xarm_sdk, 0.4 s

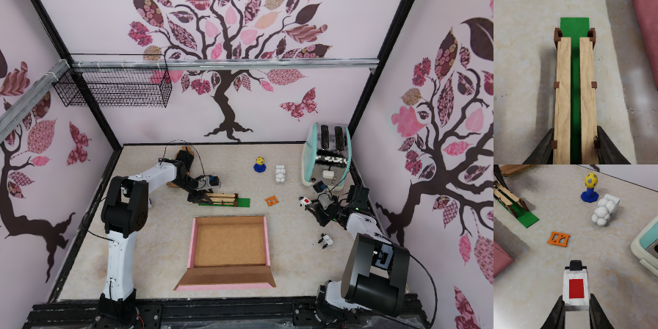R 325 -305 101, 63 53 -57, 64 -77 -1, 23. L 416 75 28, -4 -64 -77, -100 7 0, 39. Camera -143 -54 879, 65 -2 -76, -3 -100 0
right.set_servo_cartesian([325.0, -305.3, 101.2, -179.1, -55.2, 38.9])
right.set_gripper_position(211)
left.set_servo_cartesian([415.7, 75.3, 28.1, -179.8, -39.9, -94.2])
left.set_gripper_position(352)

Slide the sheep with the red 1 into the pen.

right.set_servo_cartesian([351.4, -245.1, 98.5, -180.0, -56.0, 53.3])
right.set_gripper_position(93)
left.set_servo_cartesian([415.7, 75.3, 28.1, -179.9, -39.9, -94.1])
left.set_gripper_position(183)
